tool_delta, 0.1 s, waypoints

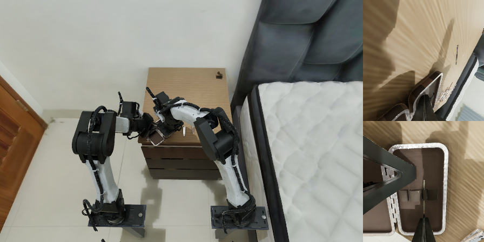R -62 876 525, -13 98 15, 78 1 63, 1. L -119 879 562, 64 65 41, 46 -75 48, 0. Camera 1374, 0 83 56, 100 0 0

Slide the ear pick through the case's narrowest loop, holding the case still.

R507501499499500500499 L496497500502497499500
